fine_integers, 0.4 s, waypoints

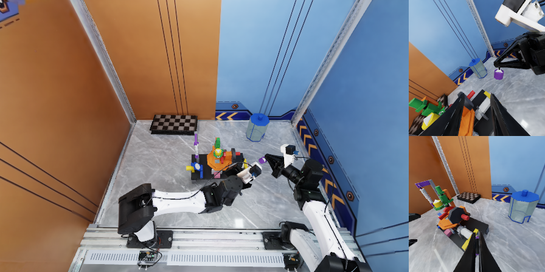R 296 -230 238, 78 61 -15, 58 -79 -18, 5. L 241 -116 261, 83 -54 -11, -52 -70 -48, 44. Camera -131 52 897, 64 1 -77, 1 -100 -1
29610,-22985,23827,-19889,-4828,-16046,469,24105,-11605,26061,19799,-11905,20598,4372

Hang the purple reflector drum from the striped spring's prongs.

27936,-16403,29427,-16656,-7972,-15397,0,24172,-11592,26227,19806,-11699,20679,4356
